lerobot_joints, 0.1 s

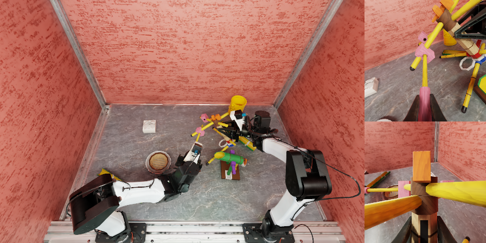R joints 2 100 57 21 -68 -18, 409 -130 199, 31 94 -16, 95 -32 -4, 28. L joints -62 86 40 27 -44 -1, 289 7 183, 93 -28 -24, -33 -92 -21, 14. Camera -116 61 883, 63 -1 -77, 0 -100 1
{"right_j1.pos": 2.3, "right_j2.pos": 100.4, "right_j3.pos": 57.5, "right_j4.pos": 20.5, "right_j5.pos": -67.6, "right_j6.pos": -18.4, "right_grip.pos": 29, "left_j1.pos": -62.2, "left_j2.pos": 85.9, "left_j3.pos": 39.5, "left_j4.pos": 27.0, "left_j5.pos": -43.9, "left_j6.pos": -1.3, "left_grip.pos": 15}

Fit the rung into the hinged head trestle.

{"right_j1.pos": 2.3, "right_j2.pos": 100.4, "right_j3.pos": 57.5, "right_j4.pos": 20.5, "right_j5.pos": -67.6, "right_j6.pos": -18.4, "right_grip.pos": 0, "left_j1.pos": -61.2, "left_j2.pos": 87.2, "left_j3.pos": 40.6, "left_j4.pos": 27.7, "left_j5.pos": -42.7, "left_j6.pos": -0.7, "left_grip.pos": 12}
